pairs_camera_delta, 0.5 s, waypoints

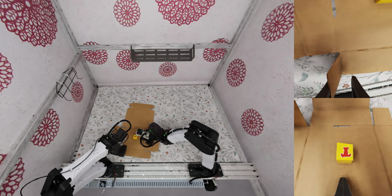R -38 298 887, -74 33 59, 15 -77 62, 0. L -172 359 811, 9 55 83, 97 14 -20, 30. Camera 891, -2 -63 -78

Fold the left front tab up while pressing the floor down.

R: position x=+2 y=+3 z=+1 rotation rx=-0.4 ry=+0.6 rz=-0.4 | L: position x=-9 y=-15 z=+2 rotation rx=+2.7 ry=-4.3 rz=+0.3 grip=-12
